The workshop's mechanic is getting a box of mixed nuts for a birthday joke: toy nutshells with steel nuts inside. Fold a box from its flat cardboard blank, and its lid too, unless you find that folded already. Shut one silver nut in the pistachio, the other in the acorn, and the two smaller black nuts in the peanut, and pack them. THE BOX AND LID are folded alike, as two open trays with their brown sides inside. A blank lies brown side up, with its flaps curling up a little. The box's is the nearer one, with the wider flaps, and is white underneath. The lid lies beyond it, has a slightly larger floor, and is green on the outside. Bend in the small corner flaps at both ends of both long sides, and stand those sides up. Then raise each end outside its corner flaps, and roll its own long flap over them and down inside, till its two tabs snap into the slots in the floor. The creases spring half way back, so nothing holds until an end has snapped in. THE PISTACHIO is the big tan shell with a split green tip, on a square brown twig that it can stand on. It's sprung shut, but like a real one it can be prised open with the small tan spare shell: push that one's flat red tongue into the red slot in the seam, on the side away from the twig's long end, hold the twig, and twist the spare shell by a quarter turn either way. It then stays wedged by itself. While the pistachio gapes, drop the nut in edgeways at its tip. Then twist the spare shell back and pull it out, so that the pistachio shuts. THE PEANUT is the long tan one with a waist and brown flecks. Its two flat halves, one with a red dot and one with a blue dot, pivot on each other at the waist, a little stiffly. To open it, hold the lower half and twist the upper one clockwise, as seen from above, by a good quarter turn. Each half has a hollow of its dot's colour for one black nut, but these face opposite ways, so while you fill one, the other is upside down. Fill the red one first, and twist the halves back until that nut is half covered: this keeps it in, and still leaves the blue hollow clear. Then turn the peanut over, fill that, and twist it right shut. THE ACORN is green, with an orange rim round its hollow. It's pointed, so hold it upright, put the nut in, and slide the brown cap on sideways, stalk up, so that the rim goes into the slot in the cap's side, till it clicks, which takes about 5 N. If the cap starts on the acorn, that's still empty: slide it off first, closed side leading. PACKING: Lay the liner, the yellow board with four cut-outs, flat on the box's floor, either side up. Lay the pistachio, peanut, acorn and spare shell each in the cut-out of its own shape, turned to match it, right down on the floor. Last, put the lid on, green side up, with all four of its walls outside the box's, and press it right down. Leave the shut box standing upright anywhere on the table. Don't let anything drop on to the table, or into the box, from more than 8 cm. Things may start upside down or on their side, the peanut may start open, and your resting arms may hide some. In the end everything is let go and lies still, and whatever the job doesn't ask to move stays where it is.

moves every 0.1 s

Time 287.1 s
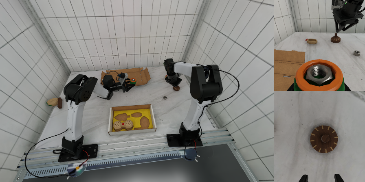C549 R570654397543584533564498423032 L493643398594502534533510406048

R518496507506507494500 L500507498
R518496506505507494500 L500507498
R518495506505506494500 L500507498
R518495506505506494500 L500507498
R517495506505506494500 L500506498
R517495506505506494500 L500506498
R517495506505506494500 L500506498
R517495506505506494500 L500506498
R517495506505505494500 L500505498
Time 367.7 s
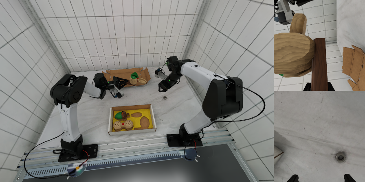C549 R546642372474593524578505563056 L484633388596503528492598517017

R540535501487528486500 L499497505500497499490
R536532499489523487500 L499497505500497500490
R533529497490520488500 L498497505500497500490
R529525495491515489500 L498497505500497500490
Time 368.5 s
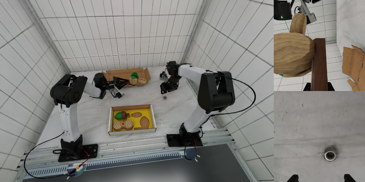C549 R553653375486597520592506539056 L484633388596503528492598517017

R519509491494504491500 L498497505500497500490
R519509490494504491500 L499497505500497500490
R518508490494503491500 L499497505
R518508489494503491500 L499497504
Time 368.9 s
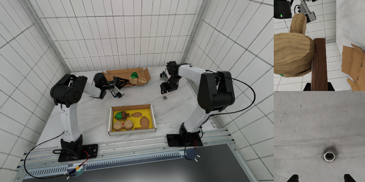C549 R553653375486597521592505538056 L484633389596503529492598516017

R518508489494502491500 L499497503
R518508489494502491500 L499497502
R518508489494502491500 L499497502
R518508489494502491500 L499497502
R518508489494502491500 L499497502
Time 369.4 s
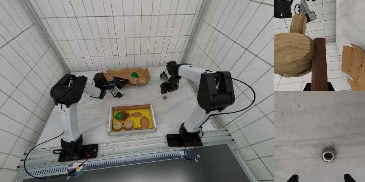C549 R554653375488597520593504537056 L484633389595503530492598516017

R516507489494502492500 L499497502
R512505490495501494500 L499497501
R507502493497501496500 L499497501
R504501495498500497500 L500497501
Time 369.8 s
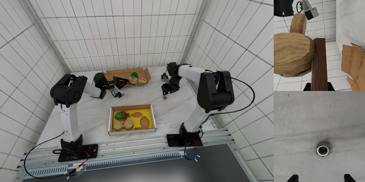C549 R557655373492598517593501536056 L484633389595503530492598516017

R504500496 L500497500
R503500497 L500497500
R502500497 L500497500
R502500497 L500497500
R502500497 L500497500
R502500497 L500497500
R502500497 L500497500
R502500497 L500497500
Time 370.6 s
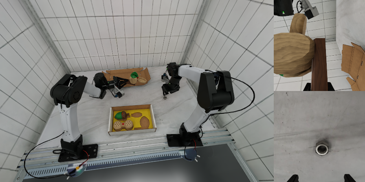C549 R557655373493598517593501536056 L484633390595503531492598516017

R502500498 L500497499
L500497499
L500498499
L500498500
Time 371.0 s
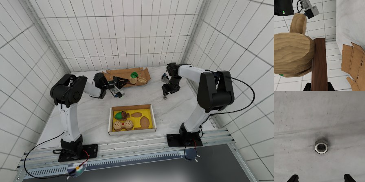C549 R557655372494599516594500535056 L484633390595503531492598516017

L500497500
R499509502500501500492 L500497500
R499519504500501500492 L500498499
R499526505500501500488 L500498499
R498525507501501501492 L500498499
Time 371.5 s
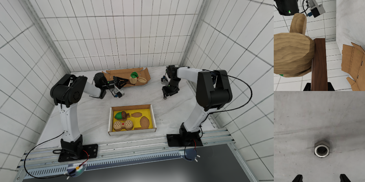C549 R558660371495599512594500535044 L484633390595503531492598516017

R498518509503501501495 L500498499
R497513511504501501500 L500498499
R498511510504502501500 L500498499
R498510509503502501500 L500498499
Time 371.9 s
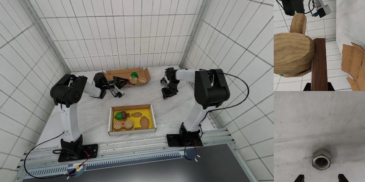C549 R557665373495599513594500535042 L484633390595503531492598516017

R498507507503501501500 L500498499
R498507507 L500498499
R498508506 L500498499
R498509505 L500498499
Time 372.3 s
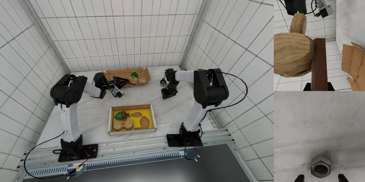C549 R557667373494599514594500535042 L484633390595503531492598516017

R498509505
R498505505
R498503505
R498501504
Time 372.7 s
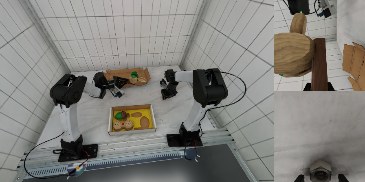C549 R557669374494599515594500535042 L484632390595503531492598516017

R498501503
R499501502
R499501502
R498501502
R498501503
R498501503
R499501503
R499501503
R499501502
R499501502
R499501502
R498500503
R498500503
R499500502
R499500502
R499500502
R499500502
R499500502
